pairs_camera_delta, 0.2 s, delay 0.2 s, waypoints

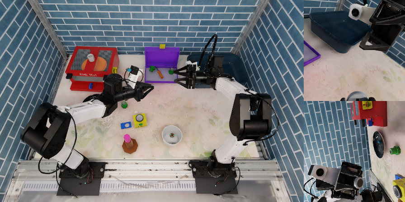R 119 -118 795, -97 -6 23, 15 61 78, 53. L -9 -67 781, 88 -25 40, 48 44 -76, 23. Camera 833, 1 -51 -86

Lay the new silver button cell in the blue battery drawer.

R: position x=-17 y=+35 z=+7 rotation rx=+11.1 ry=-3.3 rz=-7.8 grip=+5 | L: position x=-43 y=+54 z=+12 rotation rx=-3.3 ry=-14.0 rz=+8.5 grip=-23
